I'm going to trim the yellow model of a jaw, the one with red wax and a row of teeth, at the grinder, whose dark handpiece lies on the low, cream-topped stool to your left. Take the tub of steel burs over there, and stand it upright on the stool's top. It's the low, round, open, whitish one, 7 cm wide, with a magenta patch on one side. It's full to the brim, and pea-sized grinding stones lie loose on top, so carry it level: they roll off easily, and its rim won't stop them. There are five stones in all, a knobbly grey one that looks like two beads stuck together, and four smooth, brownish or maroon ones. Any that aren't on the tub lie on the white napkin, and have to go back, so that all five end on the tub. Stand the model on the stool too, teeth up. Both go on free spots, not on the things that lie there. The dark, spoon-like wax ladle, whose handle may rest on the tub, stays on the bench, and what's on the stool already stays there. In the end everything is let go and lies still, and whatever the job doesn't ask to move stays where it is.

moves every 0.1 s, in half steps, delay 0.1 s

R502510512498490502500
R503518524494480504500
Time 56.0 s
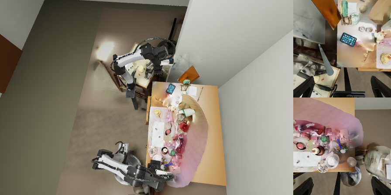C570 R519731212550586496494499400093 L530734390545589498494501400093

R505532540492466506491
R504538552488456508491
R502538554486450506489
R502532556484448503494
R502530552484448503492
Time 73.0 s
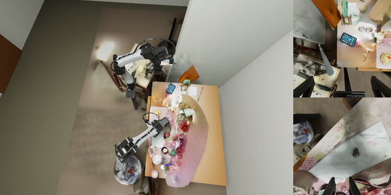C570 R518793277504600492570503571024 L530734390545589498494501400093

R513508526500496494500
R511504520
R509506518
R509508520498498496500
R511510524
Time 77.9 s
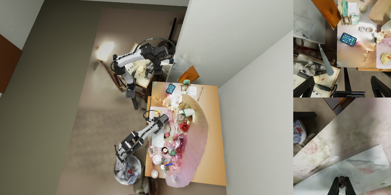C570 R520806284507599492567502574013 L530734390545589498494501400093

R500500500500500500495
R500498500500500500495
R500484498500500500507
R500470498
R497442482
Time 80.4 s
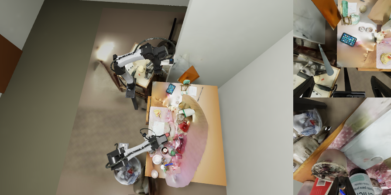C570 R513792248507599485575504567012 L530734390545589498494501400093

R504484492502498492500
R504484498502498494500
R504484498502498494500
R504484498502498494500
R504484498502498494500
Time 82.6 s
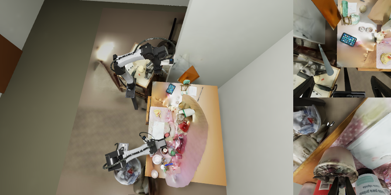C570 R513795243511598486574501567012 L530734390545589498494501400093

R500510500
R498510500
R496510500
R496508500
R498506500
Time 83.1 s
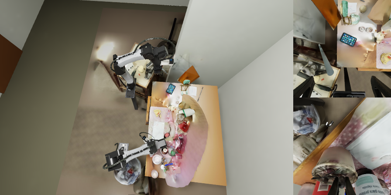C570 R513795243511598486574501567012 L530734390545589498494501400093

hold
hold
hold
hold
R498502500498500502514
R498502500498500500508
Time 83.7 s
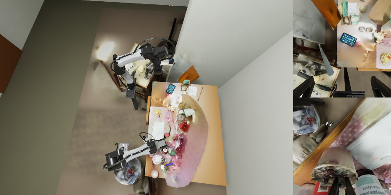C570 R513796243511598486574501567015 L530734390545589498494501400093

hold
hold
hold
hold
hold
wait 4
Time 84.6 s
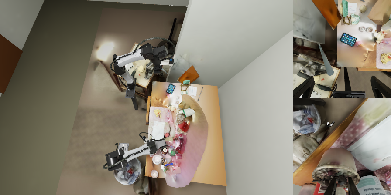C570 R513796243511598486574502567021 L530734390545589498494501400093

R500484502 L497500484500504498500
R500470502 L495500470498506498500
R498452500502502500500 L490502442498512496500
R498438500 L485502425496514494500
R498434500 L483500425496514492500
R482436489504510498500 L484502427496512490500
R471438477506520498500 L487506425496510490500
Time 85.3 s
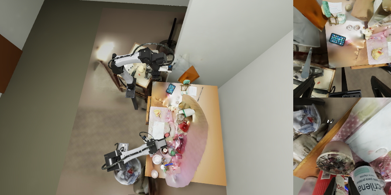C570 R513790243512598486575501567021 L528735377545589491482499402093

R463438473506526496500 L489510424496510490500
R461436467508530494500 L493514426496508490500
R461438467510534494500 L494518428494508490500
R461442467510534494500 L496522430494506490500
R463446469512534494500 L496524430494506488500
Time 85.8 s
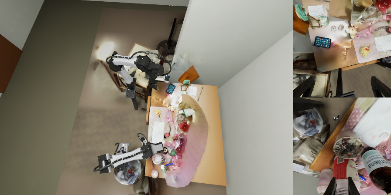C570 R507779237514598486585495553021 L523739359545587482468497405093

R467450469512534494500 L496524428494508486500
R471452469512534494500 L498522430494508486500
R475456469512534492500 L500522428492508486500
R479460469514534490500 L503522426492508486500
R481462471514534490500 L501524426492508486500
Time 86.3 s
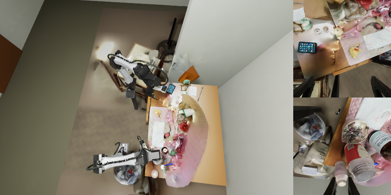C570 R502772230515598488593490535021 L520745345545586476458497409093

R485464471514532490500 L501524422492508486500
R489466474514532490500 L503526420492508486500
R491470474512532488500 L505528420492508486500
R493472474512532488500 L505530420492508488500
R497472472512532486500 L503528418492510488500
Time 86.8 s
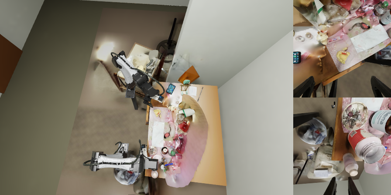C570 R499768221517598489598484509021 L516753328546582467446496416093

R499472472514532486500 L503528418490510488500
R501472472512532486500 L501528416490512488500
R501472472513532484500 L499530416490512486500
R503472474513530484500 L499528414490512486500
R503470472513530484500 L499528414490512488500
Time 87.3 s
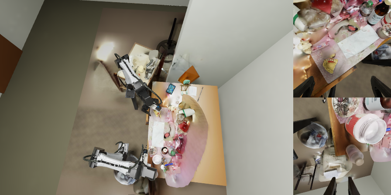C570 R498766214519598490597480488021 L514759314545580460438496422093

R505470472513530482500 L499528412490512488500
R505470472513530484500 L499526414490512488500
R505472474513532484500 L495530414492514488500
R505470472511532482500 L495530414492514488500
R505474472511532484500 L495528414492516486500
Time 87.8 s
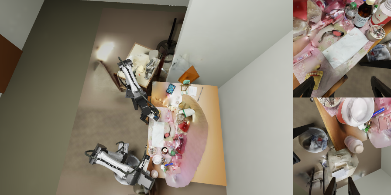C570 R496763206523597490590475464021 L511767296543577452429496430093

R507474470511532484500 L495526412490516486500
R509472468511532484500 L495522408490518486500
R509472466511532484500 L495518408488518486500
R509474464513532482500 L493514404488518486500
R509474464511532482500 L492506398484518485500
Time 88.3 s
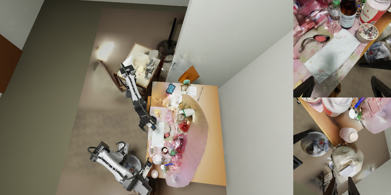C570 R495760200526596489579473445021 L508777283540575448422498437093

R511474466511532482500 L492504398484518485500
R513474470509526484500 L491504406484518487500
R513476476506520486500 L493504418486516490500
R513478480506516486500 L492500428488514492500
R513480484504512488500 L492496436488514492500
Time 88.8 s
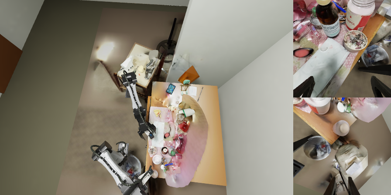C570 R494759193528595489565473429021 L506783267538571441416500446093

R512480486504510488500 L492494444490512492500
R512480490502508488500 L494494454492510494500
R512482492502506490500 L493496460492508496500
R512482494500502490500 L493496464492508496500
R512482494500502490500 L493498464494508496500
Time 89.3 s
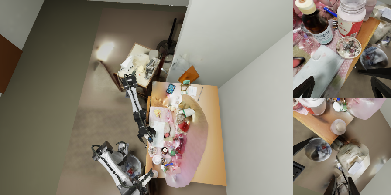C570 R494758192529595489560473425021 L505784261536569438413501450093

R512484494500500490500 L493498464494508496500
R512484496500500492500 L491498462494508496500
R512486496500500492500 L493496470494506496500
R508492498 L493496476494506496500
R504498498 L495494480494504496500
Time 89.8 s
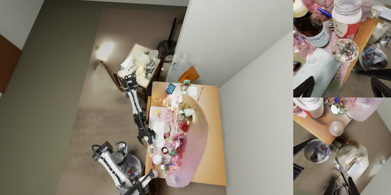C570 R495756191532594490559472424021 L505786258535568436412501453093

L497492480494504498500
L497494482496504498500
L497496484
L496496486
L496496490
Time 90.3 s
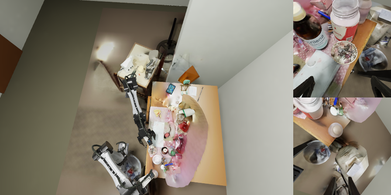C570 R495756191533594490558471424021 L505785256535567435411501454093

L498496494
L500496496
hold
hold
hold
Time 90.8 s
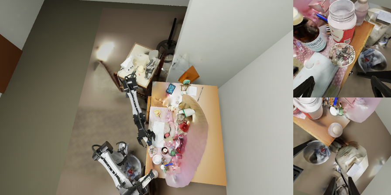C570 R495756191533594490558471424021 L504785255535566434411501455093

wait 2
L506510494
L510518486
L521536469
L532548455
L531540461
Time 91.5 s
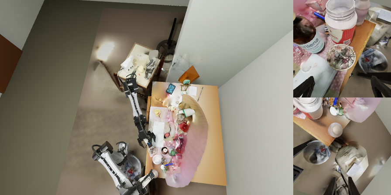C570 R495756191533594490558471424021 L505789251534567434411502455093

L529536467
L531528473
L531520473494496498500
L527522479
L523522485498498500495
